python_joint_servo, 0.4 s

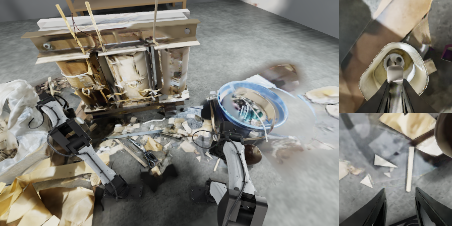R joints -10 61 47 -66 3 15, 180 -270 106, 16 -8 -98, -43 -90 0, 39. L joints 49 132 129 -66 5 15, 362 621 131, 30 21 -93, 55 -84 -1, 17. Camera -126 -25 829, 63 3 -78, 4 -100 -1
right.servo_j([-0.181, 1.060, 0.812, -1.149, 0.044, 0.259])
right.gripper.move(0.039)
left.servo_j([0.850, 2.312, 2.258, -1.152, 0.088, 0.261])
left.gripper.move(0.017)

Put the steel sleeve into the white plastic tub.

right.servo_j([-0.231, 1.049, 0.702, -1.052, 0.053, 0.270])
right.gripper.move(0.038)
left.servo_j([0.839, 2.379, 2.206, -1.050, 0.071, 0.276])
left.gripper.move(0.000)
